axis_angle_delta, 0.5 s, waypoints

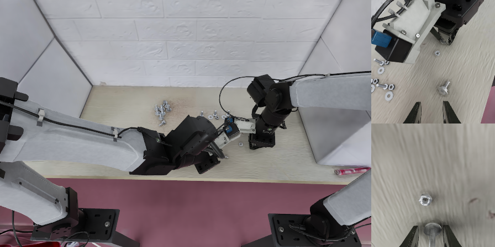R 252 -196 16, 3 8 -100, 98 -20 2, 29. L 195 -63 80, 49 -60 -64, -86 -46 -22, 26. Camera -85 12 569, 60 3 -80, 3 -100 -1

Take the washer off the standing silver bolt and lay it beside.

right position: 0.0 -0.1 -0.1; rotation: -0.63 -0.63 0.44 0.3; gripper: 0.0
left gripper: 2.6
